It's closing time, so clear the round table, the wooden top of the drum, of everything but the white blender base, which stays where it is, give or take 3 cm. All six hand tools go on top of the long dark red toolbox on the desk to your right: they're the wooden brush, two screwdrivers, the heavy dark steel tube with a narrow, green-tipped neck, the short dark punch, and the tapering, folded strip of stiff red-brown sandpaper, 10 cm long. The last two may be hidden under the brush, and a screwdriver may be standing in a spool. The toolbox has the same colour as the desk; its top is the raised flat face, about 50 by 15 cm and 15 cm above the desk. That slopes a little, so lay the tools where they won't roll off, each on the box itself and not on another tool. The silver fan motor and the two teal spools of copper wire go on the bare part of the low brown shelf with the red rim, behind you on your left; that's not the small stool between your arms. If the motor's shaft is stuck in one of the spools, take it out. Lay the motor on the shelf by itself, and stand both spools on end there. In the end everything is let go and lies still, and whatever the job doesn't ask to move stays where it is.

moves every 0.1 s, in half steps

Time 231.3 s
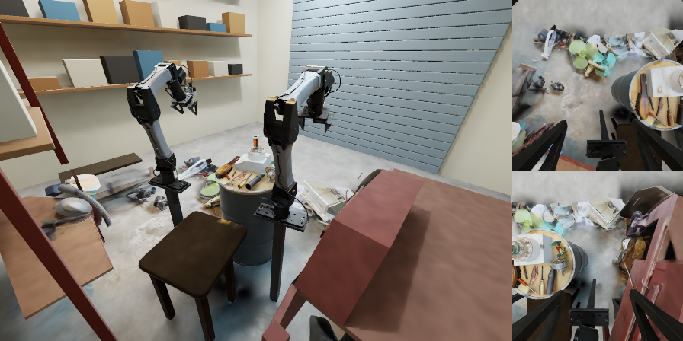C529 R565573473517590539591501458092 L407575545520589542591498459092

R476516502498500500460
R452534505496500498460
R431546505496500498466
R429540505500504494486
R439534506503510490493
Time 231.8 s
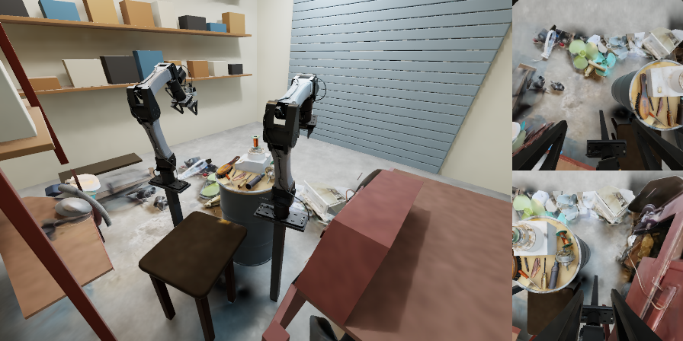C529 R552582474514592536593500464040 L407575545520589541591498459092

R443534508503512490500
R445538508503514492500
R447540508503514492500
R447538506505514492500
R445538508505514492500
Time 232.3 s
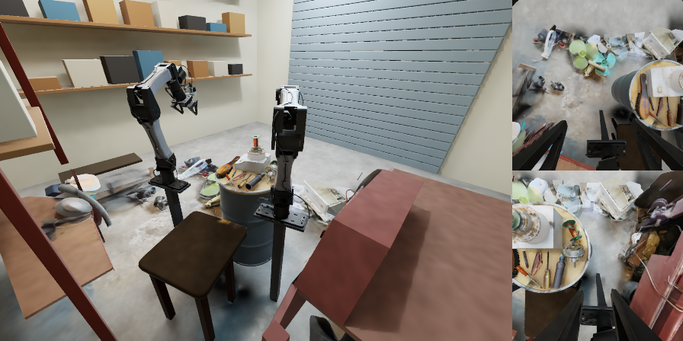C529 R537593475516593532594496466040 L407575545520589541591498459092

R445538508505516492500
R445538510505516492500
R447540510505516492500
R445544512503516492500
R447550512501516492500
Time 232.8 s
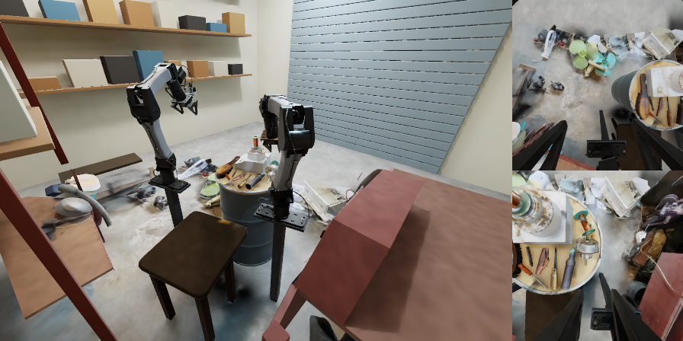C529 R522601477518593531594493467040 L407575545520589541591498459092

R445550512501514492500
R445550512501514492500
R443548512501514492500
R443550512501514492500
R443552510501512492500
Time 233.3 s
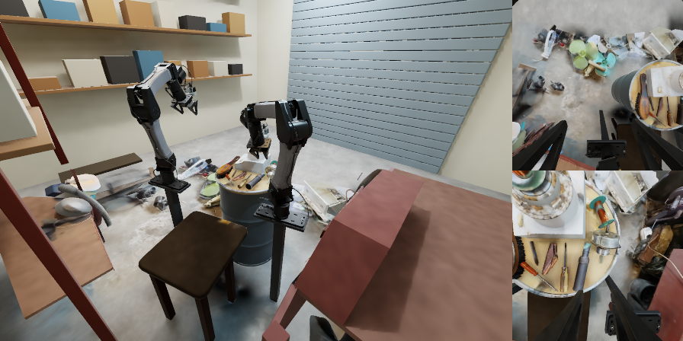C529 R508611479520594528594490466040 L407575545520589541591498459092

R443552508501512490500
R443550508501510490500
R443550510501510490500
R447542512503510492500
R463526513504510494500
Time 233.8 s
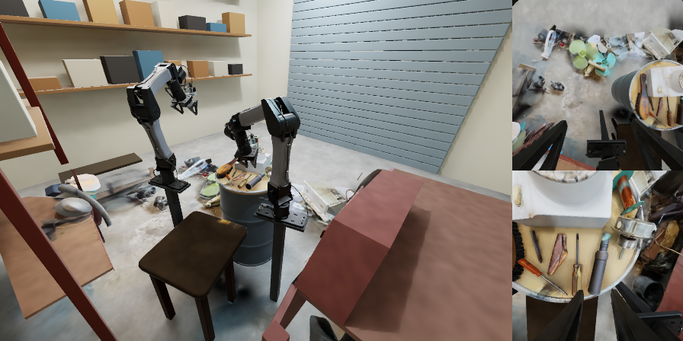C529 R495623479524594524593485466040 L407575545520589541591498459092

R467514516506508494500
R471508516506508494500
R471510514504506494500
R475510510504504494500
R481506509504504494500
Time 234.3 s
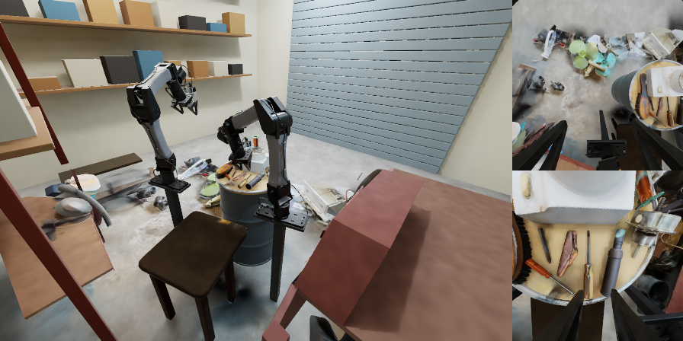C529 R488627480524594524592485464040 L407575545520589541591498459092

R485502509504504494500
R487502509505504492500
R489502509503504492500
R489504507503502492500
R491502507503502492500
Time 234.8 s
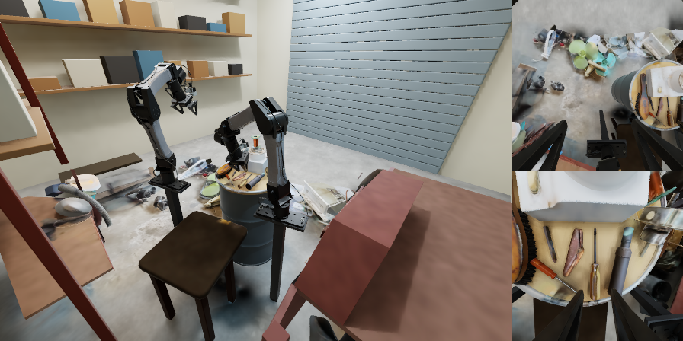C529 R484630481524594523592485464040 L407575545520589541591498459092

R496500504503502492500
R500496506504502494500
R504494504504502494500
R506494504503502492500
R506494502503502492500
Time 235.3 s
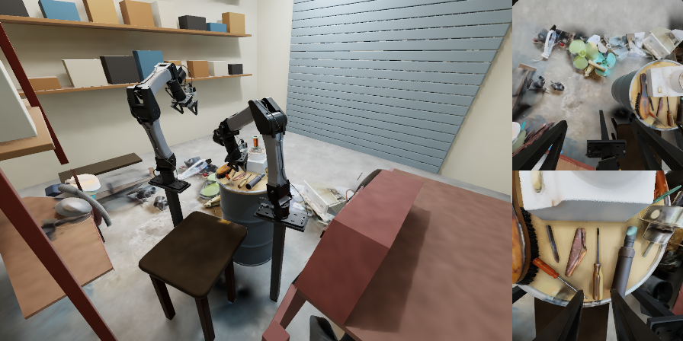C529 R483630481524594524592486464040 L407575545520589541591498459092

R508494503503502492500
R508496501501502492500
R508496499500502494500
R508498497498500494500
R509500493
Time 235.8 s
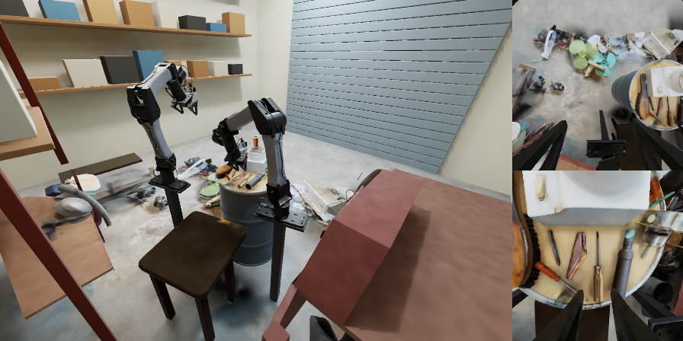C529 R483629482526593526591485463040 L407575545520589541591498459092

R506500494
R504500496
hold
hold
hold
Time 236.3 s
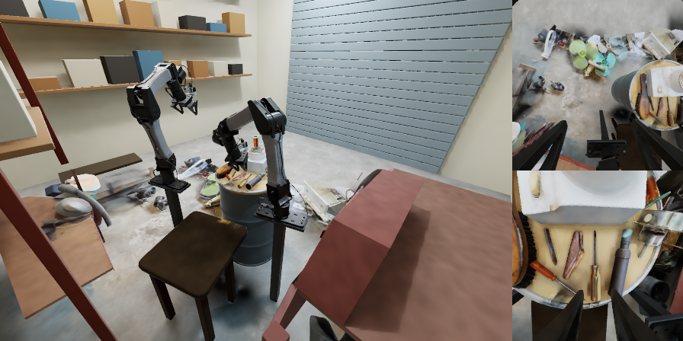C529 R484629482528593525591483463040 L407575545520589541591498459092

hold
R499530492
R499558486
R499558486
R499568486
R492568493504502506500
R494570496506502506500
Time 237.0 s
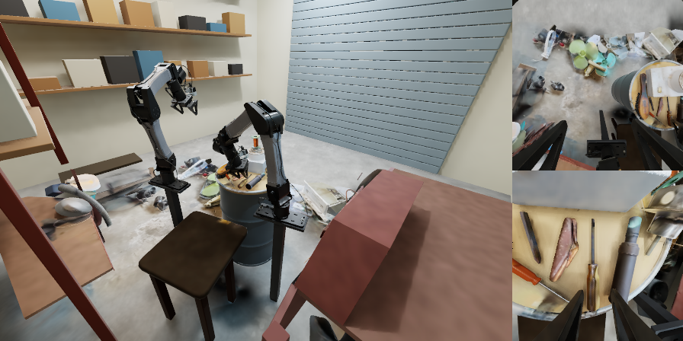C529 R485639478530593523591479464040 L407575545520589541591498459092

R496566498506502506500
R494544502505502508500
R494524506505500508500
R494514506506500506500
R496514502504500506500
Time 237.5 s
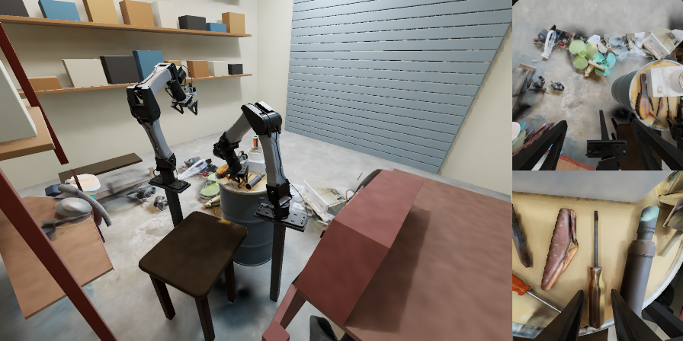C529 R485644478529593524591481464040 L407575545520589541591498459092

R500514500
R500512498
R500508498502500502460
R498504502502500502460
R498502500500500502478
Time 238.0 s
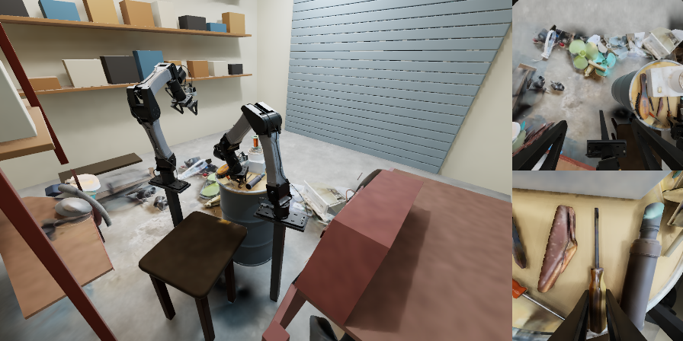C529 R485646478528593525591482464023 L407575545520589541591498459092

R498500500500500502478
R498500500500500502478
R498482500
R496464502
R492430501
R490396503
R492402503
R498430496
R509464485494500496490
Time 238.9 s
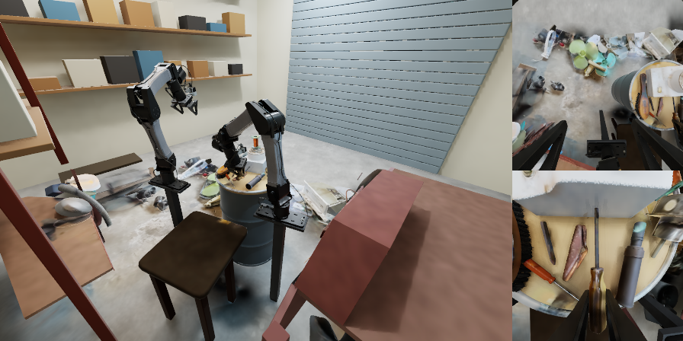C529 R483636480525593527592485463023 L407575545520589541591498459092

R511478483494500496490
R505478488
R503478490
R501478492
R498480496
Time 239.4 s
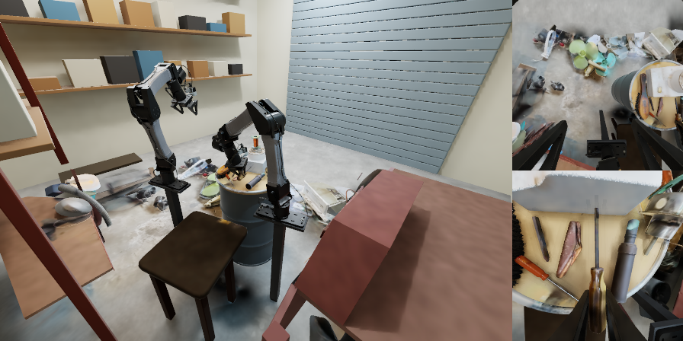C529 R484634479528593525592482464023 L407575545520589541591498459092

R498486500
R498494500
hold
hold
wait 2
R516476501500502500490
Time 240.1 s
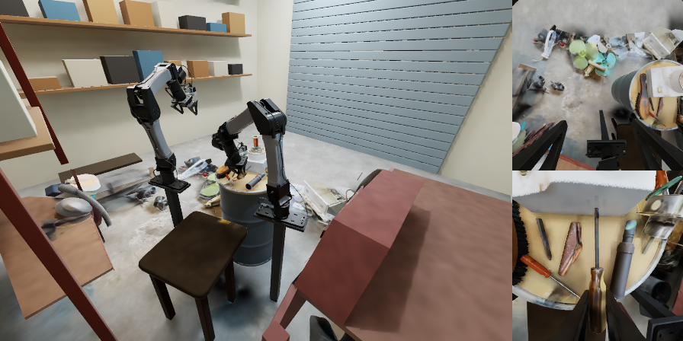C529 R484633478527593525592483464023 L407575545520589541591498459092

R532452498
R546432497500504500490
R568436497498506500490
R587452494496504496490
R593470488492502493490
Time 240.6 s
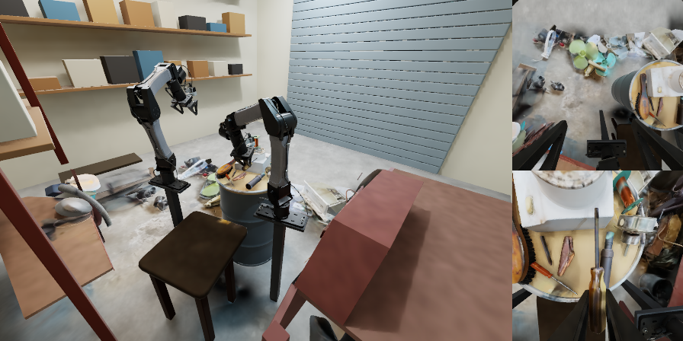C529 R491621479525593527590488458023 L407575545520589541591498459092

R595484483491500491490
R600494479489498491490
R598498479489498491490
R598498481488496493490
R595498483488496495490
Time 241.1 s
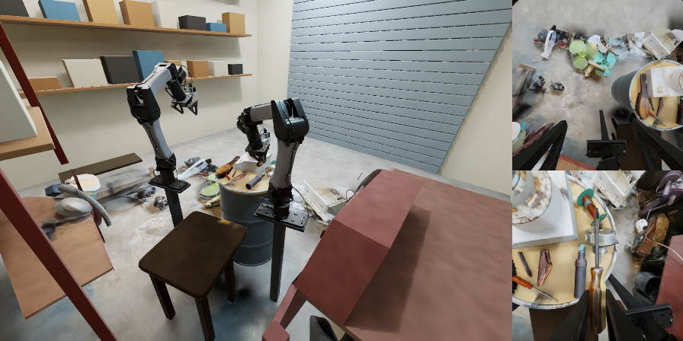C529 R511615478527593525587488452023 L407575545520589541591498459092

R591500482488496495490
R589502482488494495490
R587502482490494495490
R587504482490494495490
R587502482490494497490
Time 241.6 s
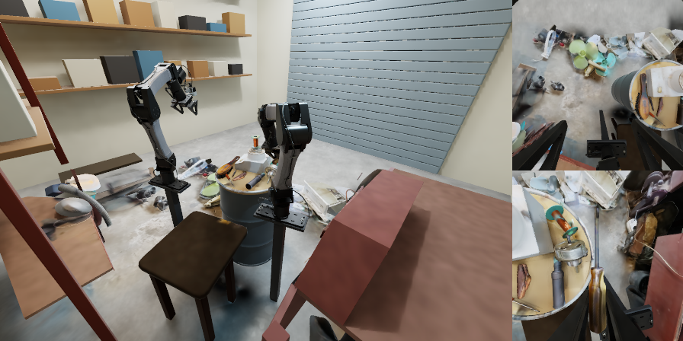C529 R530611476529593522583487446023 L407575545520589541591498459092

R586502480490492497490
R582502480490492499490
R578502475490490499490
R578502473490490499490
R576500471492490499490
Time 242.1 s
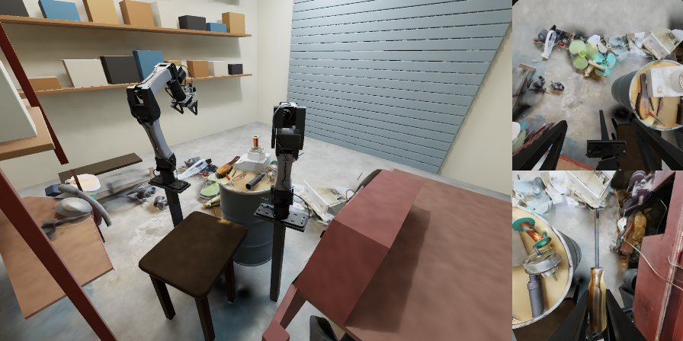C529 R548608471531593518580485442023 L407575545520589541591498459092

R572498467494490500490
R571494465496490502490
R569494465496490502490
R567492463498490502490
R565488462498490500490
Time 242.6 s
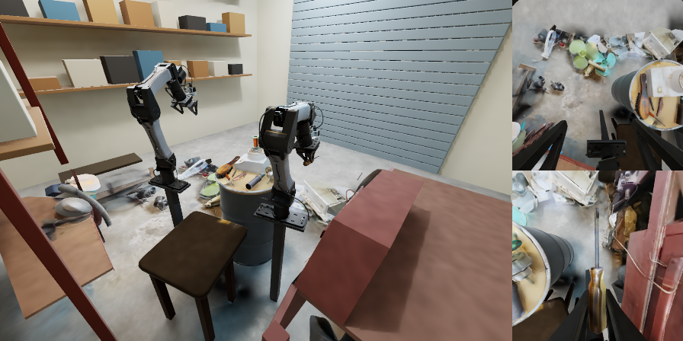C529 R561607462530594513578484439023 L407575545520589541591498459092

R563482462502490500490
R561478458502490498490 L529504492500502500493
R559478456504490498490 L555510486500504500493
R555478454502488498490 L575514481500504498500
R552478449502488498490 L577512481504500496500
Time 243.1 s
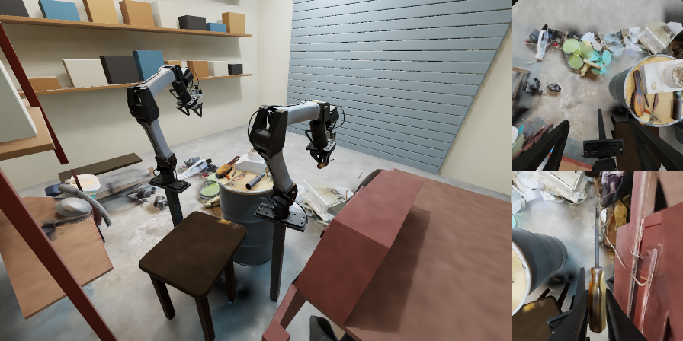C529 R575603448530595510574483435023 L416578542522590538588498453085

R550478445502488498490 L573506483506496496500
R546480445504488498490 L571502485508494497500
R542480441504488498490 L573498487508494495500
R538480441504488498490 L573502487508494495500
R536480440502488498490 L573506489506494496500
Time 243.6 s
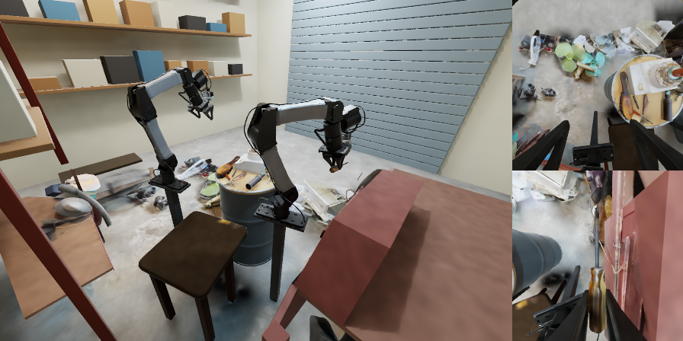C529 R582599432530595508570484431023 L432579536525589538586498449085

R532482438502488498490 L577512491504494496500
R529486434502488500490 L579516493504492498500
R525490434502488500490 L579514495504492496500
R519490431504488500490 L581512494504494496500
R515488431504486500490 L581508494504494494500
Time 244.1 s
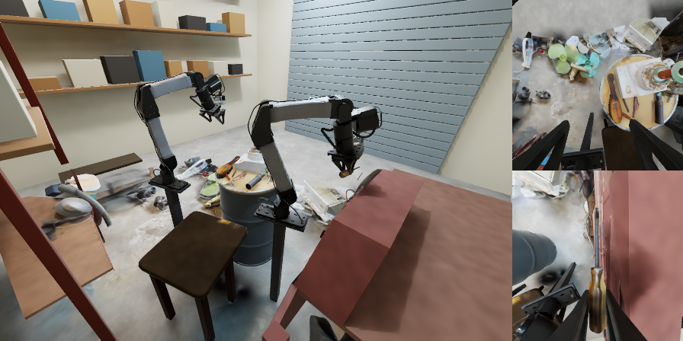C529 R585595417530595506567483428023 L446583532525589537584499446085

R515486431504488500490 L583504494506496494500
R509490430504486498490 L587496494509496493500
R505494430504488498490 L591490494509496491500
R501496430504488498490 L589490494509496491500
R501498428504488498490 L589492494509496491500
